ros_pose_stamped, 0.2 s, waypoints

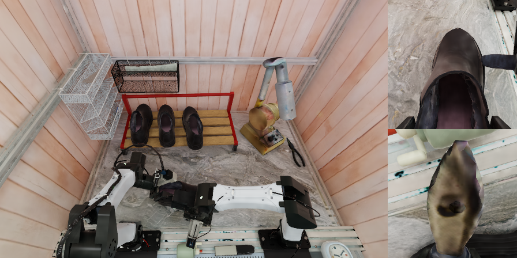R 68 57 80, 1 9 -100, 27 96 9, 33. L 177 154 118, -1 -84 -54, -100 -1 3, 67. Camera -120 78 871, 64 -2 -77, -1 -100 1
right_pose: {position: {x: 0.0676, y: 0.0572, z: 0.0795}, orientation: {x: -0.138, y: -0.989, z: -0.045, w: 0.003}}
right_gripper: {position: 0.0331}
left_pose: {position: {x: 0.1770, y: 0.1541, z: 0.1183}, orientation: {x: 0.630, y: -0.609, z: 0.333, w: 0.349}}
left_gripper: {position: 0.0668}

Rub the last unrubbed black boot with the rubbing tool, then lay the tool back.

right_pose: {position: {x: 0.0854, y: 0.1119, z: 0.0843}, orientation: {x: -0.098, y: -0.987, z: -0.115, w: -0.056}}
right_gripper: {position: 0.0000}
left_pose: {position: {x: 0.1777, y: 0.1551, z: 0.1097}, orientation: {x: 0.627, y: -0.620, z: 0.330, w: 0.337}}
left_gripper: {position: 0.0262}
